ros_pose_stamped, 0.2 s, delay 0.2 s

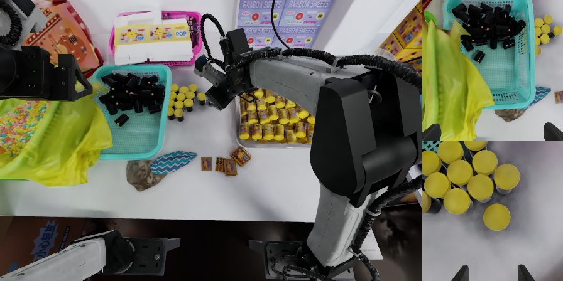R 449 8 72, 31 44 -85, 81 -59 -1, 46. L 281 278 305, 47 0 -88, 0 -100 0, 94. Camera 57 0 554, 44 2 -90, 2 -100 -2
right_pose: {position: {x: 0.4489, y: 0.0080, z: 0.0717}, orientation: {x: -0.857, y: -0.435, z: -0.245, w: 0.130}}
right_gripper: {position: 0.0458}
left_pose: {position: {x: 0.2807, y: 0.2780, z: 0.3046}, orientation: {x: 0.971, y: -0.001, z: 0.241, w: 0.002}}
left_gripper: {position: 0.0940}

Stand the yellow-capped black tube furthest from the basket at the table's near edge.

right_pose: {position: {x: 0.4552, y: 0.0181, z: 0.0778}, orientation: {x: -0.848, y: -0.441, z: -0.258, w: 0.139}}
right_gripper: {position: 0.0463}
